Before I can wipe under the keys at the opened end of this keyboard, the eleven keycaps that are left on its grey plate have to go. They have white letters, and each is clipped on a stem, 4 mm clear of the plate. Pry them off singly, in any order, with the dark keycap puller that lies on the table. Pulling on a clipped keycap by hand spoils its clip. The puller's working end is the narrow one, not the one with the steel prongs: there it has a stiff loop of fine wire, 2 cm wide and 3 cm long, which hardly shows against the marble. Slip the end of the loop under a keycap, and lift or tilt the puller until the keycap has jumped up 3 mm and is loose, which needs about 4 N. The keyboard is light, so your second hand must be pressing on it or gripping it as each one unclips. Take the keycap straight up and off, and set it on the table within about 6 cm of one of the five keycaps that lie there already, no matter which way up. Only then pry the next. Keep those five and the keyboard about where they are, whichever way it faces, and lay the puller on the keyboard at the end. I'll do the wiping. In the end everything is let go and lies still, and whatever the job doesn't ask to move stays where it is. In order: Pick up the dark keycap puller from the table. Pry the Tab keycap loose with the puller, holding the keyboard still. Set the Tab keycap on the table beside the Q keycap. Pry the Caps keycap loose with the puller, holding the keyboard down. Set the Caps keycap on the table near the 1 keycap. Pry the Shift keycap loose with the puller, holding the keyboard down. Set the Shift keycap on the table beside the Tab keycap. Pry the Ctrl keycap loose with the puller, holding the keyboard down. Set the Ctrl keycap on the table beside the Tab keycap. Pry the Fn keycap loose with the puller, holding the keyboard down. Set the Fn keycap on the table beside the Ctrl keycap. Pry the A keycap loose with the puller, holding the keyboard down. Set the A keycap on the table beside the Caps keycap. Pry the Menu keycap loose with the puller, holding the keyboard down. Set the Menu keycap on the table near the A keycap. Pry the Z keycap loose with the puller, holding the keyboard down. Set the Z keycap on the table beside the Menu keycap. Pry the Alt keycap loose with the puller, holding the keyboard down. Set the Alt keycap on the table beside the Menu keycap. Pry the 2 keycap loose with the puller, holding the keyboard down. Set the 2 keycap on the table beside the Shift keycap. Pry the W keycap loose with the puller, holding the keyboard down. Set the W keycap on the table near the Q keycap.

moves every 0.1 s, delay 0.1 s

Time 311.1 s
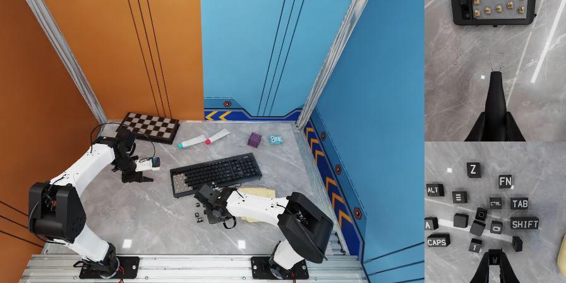C550 R505713328497597524597497525014 L425693359518598506523502403023

R501510499
R502509499
R501505499
R501502499
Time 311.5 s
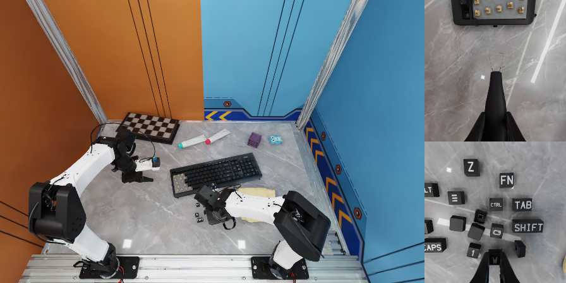C550 R505715328497597523597497525014 L425693359518598506523502403023

hold
R501501499
R502501498
R502501499
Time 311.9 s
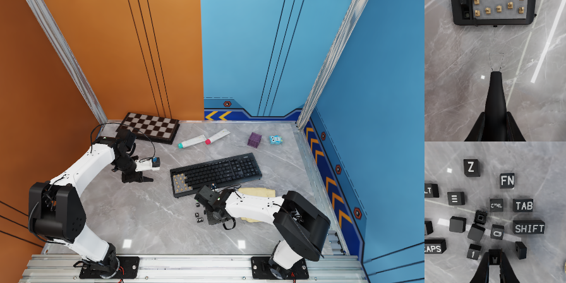C550 R505716328497597524597497524014 L425693359518598506523502403023

R501499499
R499498500
R498497501
R499497501
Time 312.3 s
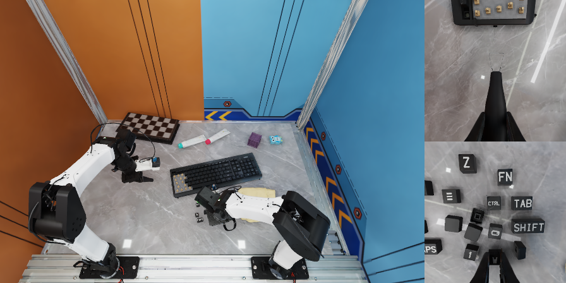C550 R506716327497597524597497524014 L425693359518598506523502403023

R499497500
R500498500
hold
hold
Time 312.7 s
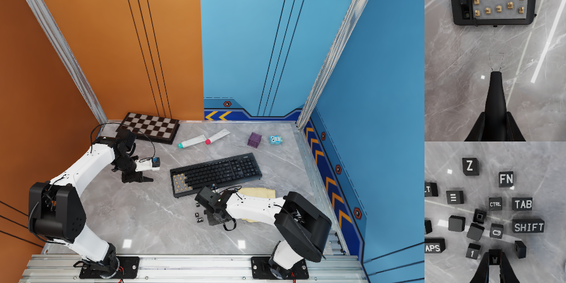C550 R505715327497597525597497524014 L425693359518598506523502403023

hold
R500499500500500501514 L513494504501500497490
R500498500501500501510 L527488507501501494490
R499497501501500501505 L531486508501500493490
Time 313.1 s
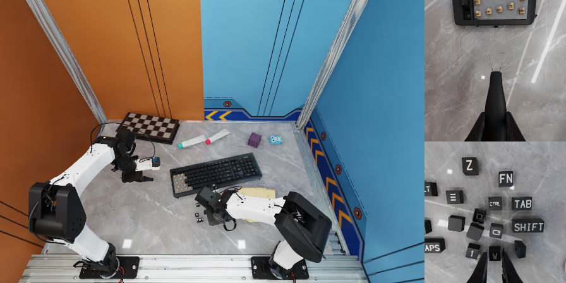C550 R506715327496597525597497524026 L427691361519598508523503403023

R497490502503500503500 L540491507501500489490
R495484504504500506500 L542499505500499487490
R494478505506500508500 L547503508500499485490
R495484504504500506500 L538503508500499487490
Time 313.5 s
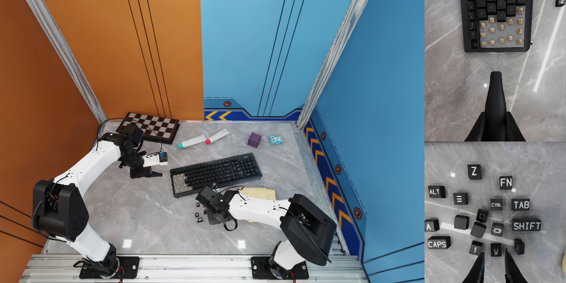C550 R504711328491595528597502524024 L439689363528595509522503402023

R496485503504500505500 L539504510501498486490
R496485503504500505500 L542504511502498485490
R495480504505499506500 L548505512503498483490
R496484503504499505500 L539507508501499487490
